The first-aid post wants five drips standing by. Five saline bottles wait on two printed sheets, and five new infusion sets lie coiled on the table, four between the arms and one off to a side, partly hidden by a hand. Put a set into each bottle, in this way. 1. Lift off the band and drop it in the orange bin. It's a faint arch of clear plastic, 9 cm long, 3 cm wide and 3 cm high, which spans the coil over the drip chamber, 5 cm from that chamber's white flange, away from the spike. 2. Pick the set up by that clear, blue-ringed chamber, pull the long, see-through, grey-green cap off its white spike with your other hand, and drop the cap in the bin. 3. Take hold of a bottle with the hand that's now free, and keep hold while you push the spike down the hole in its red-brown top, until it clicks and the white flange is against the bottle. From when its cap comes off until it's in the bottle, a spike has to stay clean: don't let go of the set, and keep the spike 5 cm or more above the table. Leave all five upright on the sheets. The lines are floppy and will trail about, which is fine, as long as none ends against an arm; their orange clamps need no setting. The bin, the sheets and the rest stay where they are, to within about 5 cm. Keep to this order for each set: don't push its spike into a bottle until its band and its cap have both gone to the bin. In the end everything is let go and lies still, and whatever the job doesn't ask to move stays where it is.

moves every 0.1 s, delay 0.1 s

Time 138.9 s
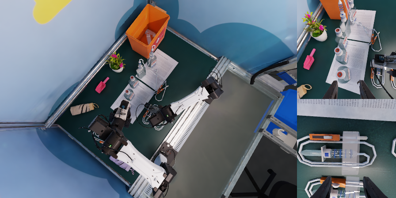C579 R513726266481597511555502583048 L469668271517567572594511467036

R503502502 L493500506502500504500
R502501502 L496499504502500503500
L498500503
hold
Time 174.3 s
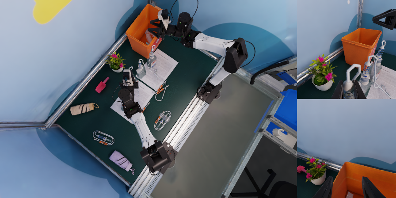C579 R501658385403506525525500597044 L472672325499514599600499501017

R513491465500498500500
R512499464499498499500
R512507455498497498500
R509504466
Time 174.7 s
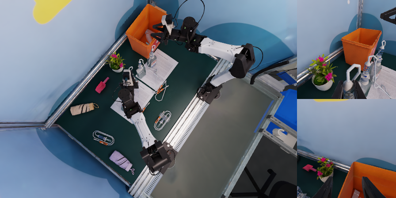C579 R504655374402505522522499598044 L472672325499514599600499501017

R506506467
R503512466499499500500
R502520457
R503511470
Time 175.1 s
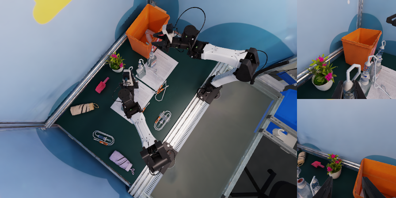C579 R505658362402507518518500598044 L472672325499514599600499501017

R501507474500500503500
R498509474501500504500
R496517468500499503500
R497512474500499503500
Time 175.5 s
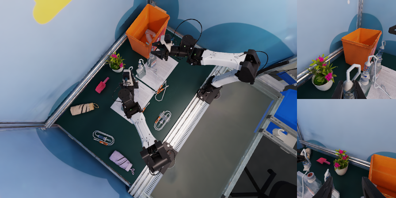C579 R503664352402508515515500599044 L472672325499514599600499501017

R496512479500500504500
R493516479500501504500
R489527473499500503500
R491524479
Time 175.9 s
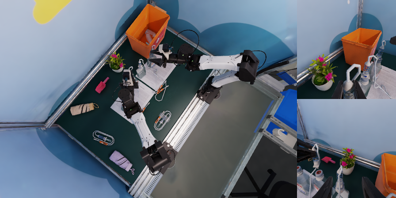C579 R501668343401507513513498599044 L472672325499514599600499501017

R492523483499500503500
R492520482499501504500
R489526475499499504500
R492521479498499503500
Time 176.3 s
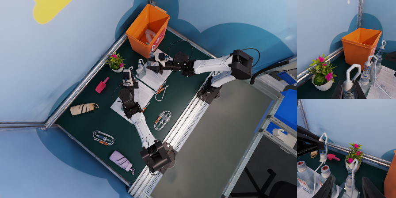C579 R496677336401507511511498599044 L472672325499514599600499501017

R493519482498500503500
R492517481499501505500
R490523476499500504500
R493523480
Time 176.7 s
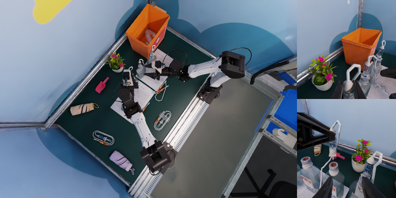C579 R492685329401507508508498600044 L472672325499514599600499501017

R493517489498500503500
R492508495498501504500
R490508496498500504500
R489506494498500503500
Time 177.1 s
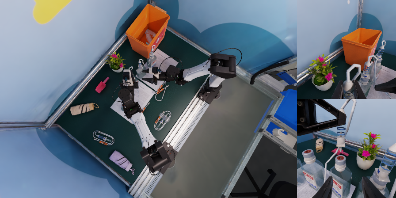C579 R489693325401508508507498600044 L472672325499514599600499501017

R490501494498499504500
R492499495498499504500
R494500495498499504500
R494502495498499503500
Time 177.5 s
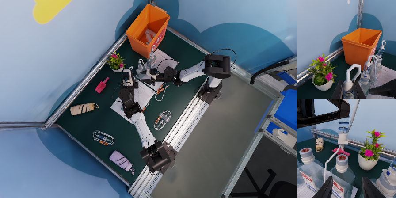C579 R486695324401507507507498600044 L472672325499514599600499501017

R494503494498499503500
R494502494498499503500
R497500495498499503500
R499498496498500502500
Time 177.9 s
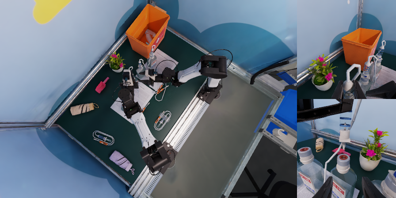C579 R484697323400507507506498600044 L472672325499514599600499501017

R500496496498500502500
R500497496498500502500
R500497497498500502500
R501497497498500502500
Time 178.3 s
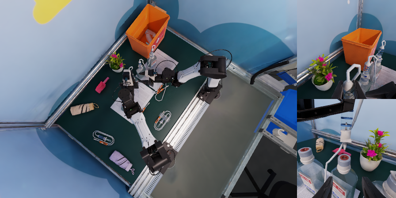C579 R483697323400506506506498600044 L472672325499514599600499501017

R501498498
R501499498
hold
R501502500
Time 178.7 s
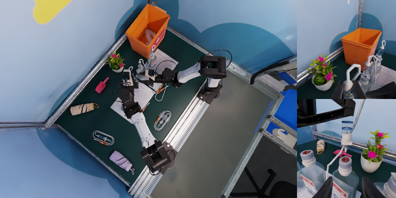C579 R483696322400504506506499600044 L472672325499514599600499501017

R501503500
R501504500
R501504500
R501504500
R501503500
R495503500 L501501500501500500490
R489502499 L501503499502500500490
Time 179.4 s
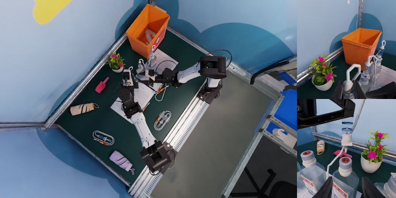C579 R483696322400504506506500600044 L472672325499514599600499501017

R482501499 L501504499
R477497499 L501506498502500501490
R478496500 L501509498
R484498500 L501510498501500500490
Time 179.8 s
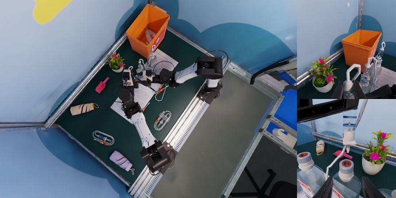C579 R478697322400504506506499600044 L472671325499511599600500501017

R487500500 L501509498
R488500500 L501509498
R487500500 L501509498
R487500501 L501509498501500499490
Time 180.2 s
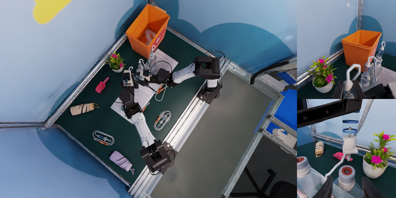C579 R475697322400504506506499600044 L472672325499510599600500501017

R488500501 L501509498
R488500500 L501506498
R491500500
R494500500 L500498499
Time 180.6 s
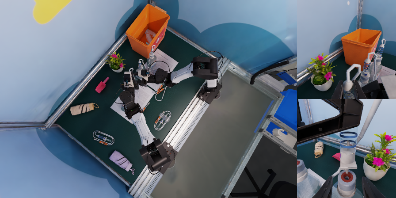C579 R472697322400504506506499600044 L472674324499510599600499501017

R496499500 L500498500
R496499500
R496498500
R496498500
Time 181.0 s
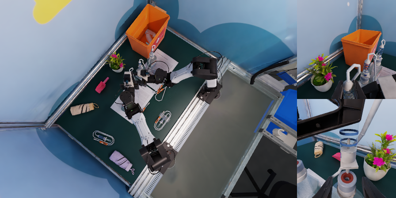C579 R472697322400504506506499600044 L472674324499510600600499501017

R497499500
hold
hold
hold
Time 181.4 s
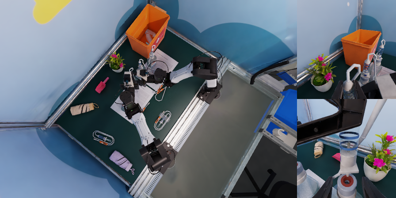C579 R471697323400505506506499600044 L472674324499510600600499501017

hold
hold
R500499500500500500475
R500499500500500500475 L500499499501500500490
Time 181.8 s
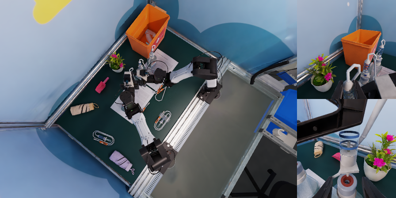C579 R471697322400505506506499600034 L472674324499510600600499501017

R500499500500500500486
R500499500500500501493
R500499500500500500492 L500505499
R500499500500500501492 L500510500
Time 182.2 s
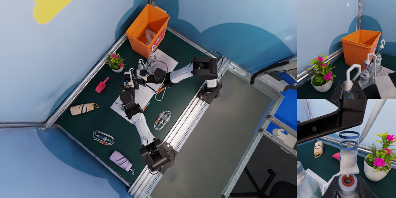C579 R471697322400505506506499600028 L473674324499509600600499501017

L500515500
L499517501
L499516501
L499511501
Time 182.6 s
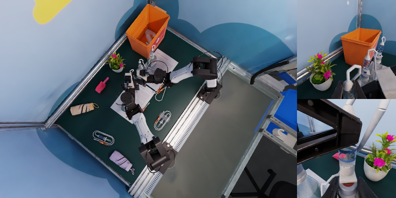C579 R471697322400505506506499600028 L473678324499509600600499501017

L500510500
L500511500498499499490
L500513500497499498490
L500516500496499498490
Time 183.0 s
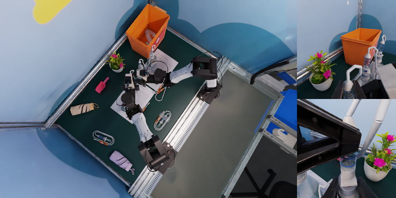C579 R471697322400505506506499600028 L473679324499508600600500501017

L500518500495499498490
L500517500495499498490
L500517500495500497490
L500516500495500497490
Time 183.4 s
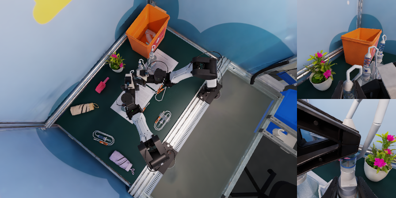C579 R471697322400505506506499600028 L472679324499508600600500501017

L500516500496500498490
L500515500496500498490
L500514500496500498490
L500513499496500498490
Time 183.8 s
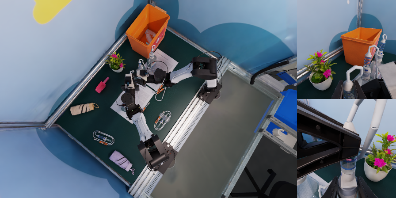C579 R471697322400505506506499600028 L472680324499508600600500501017

L500513499496500498490
L500513499496500498490
L500512499496500498490
L501506499
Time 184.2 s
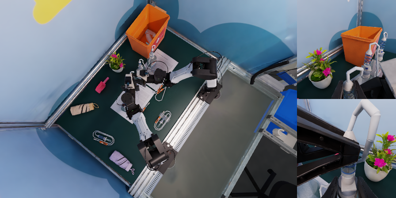C579 R471697322400505506506500600028 L472682324499509600600499501017

L501506499497500499490
L501506499497500499490
L501506499497500498490
L501505499
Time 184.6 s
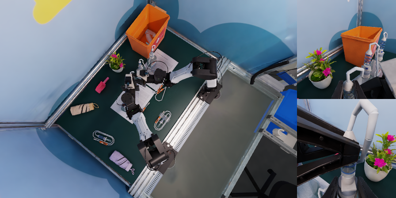C579 R471697322400505506506500600028 L472682324499509600600499501017

L500505499
L500505499
L501505499
L501505499
L500505499
L500504499
L501504500
L501504500
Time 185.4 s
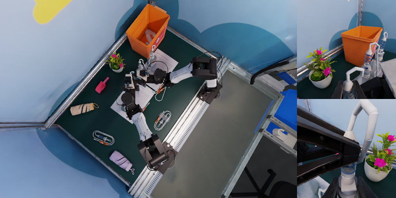C579 R471697322400505506506499600028 L472682324498510600600499502017

L501504500
L501504500
R500500500500500500522 L501504500
R500500500500500500522 L501504500
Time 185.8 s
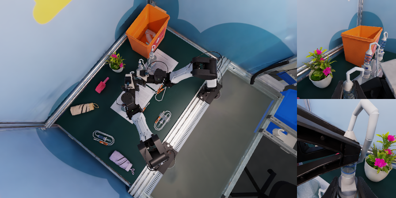C579 R471697322400504506506499600031 L472682324498510599600499502017

R500501500500500499515 L500504500
R500503500 L500504500
R500504500 L500504500
R500504500 L500504500
R508502500 L500504500
R515499499 L500504500
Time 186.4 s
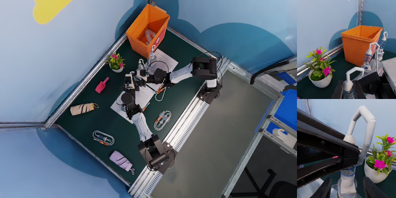C579 R471696322400503506506499600048 L472682324499510599600499502017

R529495498 L500504500
R539485497 L500504500
R536478498500500503500 L500504500
R536478495500500503500 L500491501504500502520
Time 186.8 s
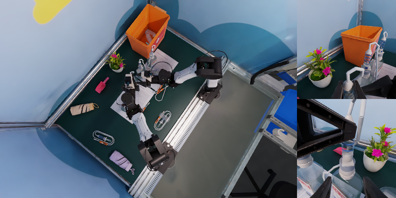C579 R482699321401509506506499600048 L472682324499510599600499502017

R537482491499501502500 L500479501509500505520
R539487489499502500500 L500468502513500507517
R535492479497504495500 L498438502523500513500
R529498473495505490500 L497420500529500516500
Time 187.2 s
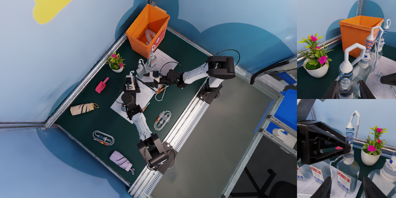C579 R492696319401510507507500600048 L474690322500520598600493501036

R519504480496505490500 L497421501529500516500
R512508494497505491500 L497422501528499516500
R507513504499505493500 L496424501527499516500
R505510506499504495500 L496426500526499515500
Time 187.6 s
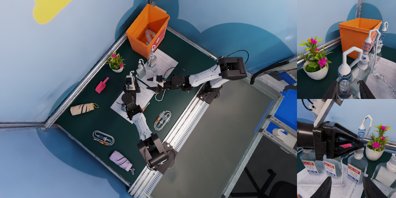C579 R497695311402517509510503599048 L474688322501517599600494500036

R504504503 L496427500526499515500
R503501502 L496427500525499515500
R507502495499501497500 L497425499526499515500
R514504482497503492500 L498428492524499514500
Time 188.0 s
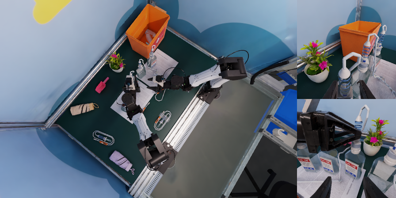C579 R498696312403520511512503599048 L474685323501513599600496500036

R520507471495505487500 L498435486522499513500
R518509471495505486500 L498446485518499511500
R518513476494508484500 L498455474516499509500
R518515478494510482500 L499458465514500508500
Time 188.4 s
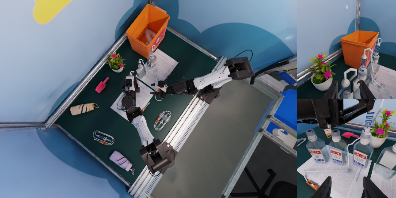C579 R503698303405530511514506599048 L474676319500505600600501500036

R517513480495510484500 L500459464514500508500
R518511478495509485500 L500457462514500509500
R519512481495510484500 L502462461512501509500
R520511479495510484500 L502468457510501508500
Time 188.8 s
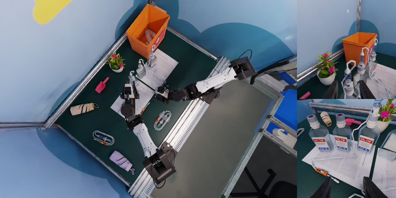C579 R509702294412545515521508597048 L473672308498503600600501501036

R522512474494510483500 L503475456504503510500
R525516472494511480500 L505483458498505511500
R522519478496510481500 L506488468496506511500
R524523479497511480500 L507496474492507512500
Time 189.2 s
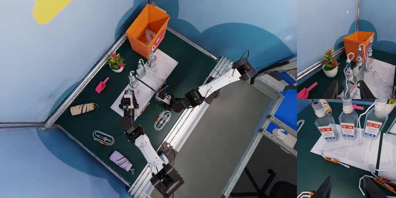C579 R514702283420558516528513595048 L473668293499506600600504501036

R527524478497511479500 L508505479488507511500
R524520479498509482500 L505503483490506511500
R525519477497509481500 L503497485491507513500
R528520476496510479500 L502493485490507514500
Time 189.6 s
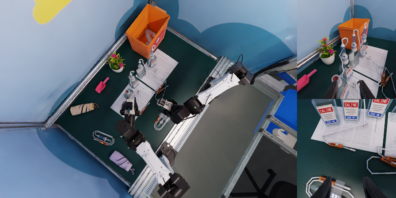C579 R520706274432571518538512592048 L476674285505523597600505494036

R525518477496508481500 L500491488493506514500
R528520474496508480500 L501492487491507514500
R531521474496509478500 L501496486490508514500
R527519475497507480500 L499494489492507514500
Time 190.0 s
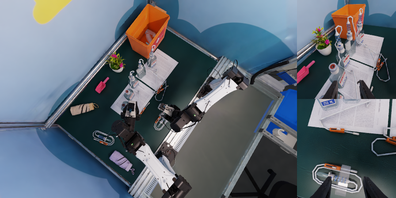C579 R525709265446582518546511588048 L477677279509538592599508487036

R527522477497507479500 L498497488491507514500
R527524481497507479500 L497500488490506514500
R524523482497507480500 L494498489491505514500
R520525488498506482500 L491498492492504514500
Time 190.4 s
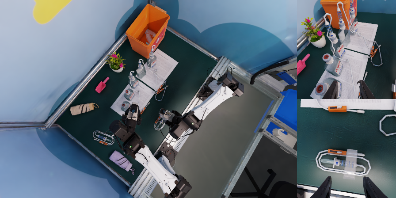C579 R530714256460590515553509584048 L480679274513552584597510479036

R516524494498505484500 L489499495494503512500
R513523499499504486500 L487498498496503512500
R510520499499503488500 L486497501498502511500
R507517500500502490500 L485495503499502511500
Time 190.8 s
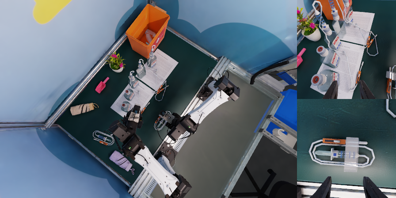C579 R534720253472595513558506581048 L482681269515562577596510474036

R505516501500502491500 L484493505501501511500
R504515502500502491500 L483492506501501511500
R503515502500502492500 L483492506501501511500
R503514501501502492500 L483491507502501511500
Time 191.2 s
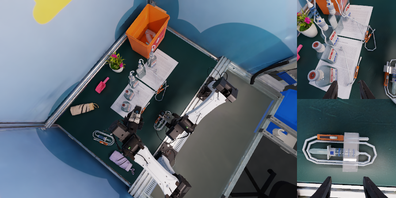C579 R535723253478597512559504580048 L483683267515566573595510471036

R502511501501501494500 L483490509504501510500
R502508501501501495500 L483490511505501510500
R503506503502501496500 L482489512506500510500
R502506503502501496500 L481488513506500510500
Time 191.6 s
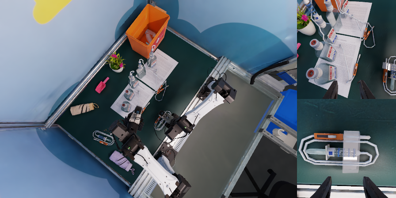C579 R535724252480597511560503580048 L483684266515569571595510470036

R502506503502500496500 L481488513506500510500
R502505503502500496500 L483488512506500509500
R503504504502500497500 L486490510506500508500
R502501502 L489492508505500506500
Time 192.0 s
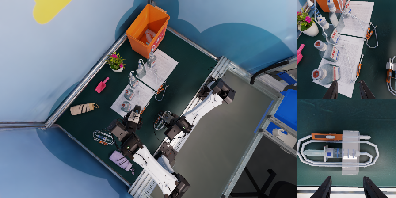C579 R535726253483598512561501579048 L481682267513568572594514470036

L492494507504500504500
L495496505503500503500
L498498502
hold
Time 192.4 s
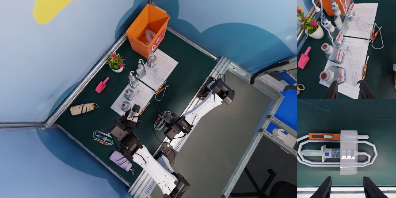C579 R535726253484598513561500579048 L478681269510566575593520470036

hold
L502501499
L502501499
L502501499
L502501499
L502501499
L502501499
L502501499
L502501499
R498509501 L502501499
R497518502 L502501499
R496524503 L502501499
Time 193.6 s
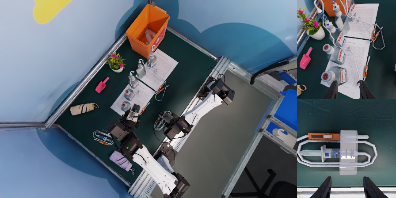C579 R535726253484598513561500579048 L478680269509565575593521471036

R497528505500501500500 L501501499
R497522504 L501502499
R497515501 L501502499
R497508500499500501473 L501502499
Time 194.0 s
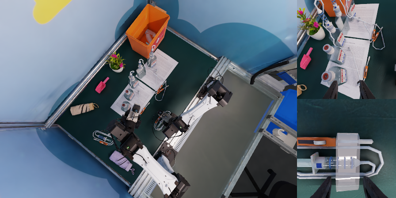C579 R534733254485598514562499579048 L478680269509565575593521471036

R499506500499500501473
R500505502500500500485
R501505502
R501505503
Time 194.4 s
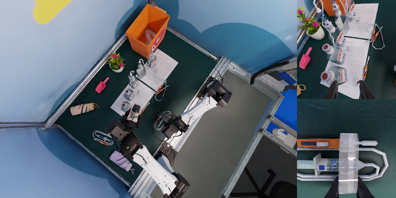C579 R534734254484598513562500579023 L478681269509565575593520471036

R501505503
R501493503
R502481502
R501467507
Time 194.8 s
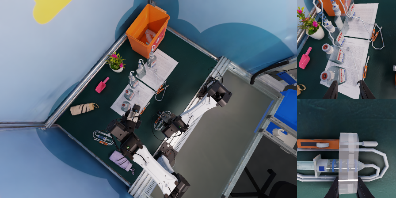C579 R534734254484598513562500579023 L478681269509566575593520471036

R499454511501500501500
R497444513
R498451510500500504500
R496455519501499505500
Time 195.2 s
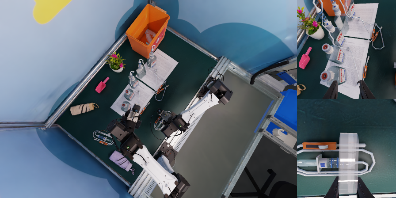C579 R533726256485598514562498578023 L478681269509566575593520471036

R495462529503499505500
R492461539504500506500
R494467532503499506500
R495468533504498506500
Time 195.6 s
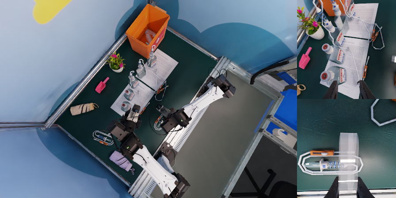C579 R530717264482597515563500578023 L478681269509566575593520471036

R495469534504498506500
R493467540505498506500
R494470532504499506500
R494469532504498506500
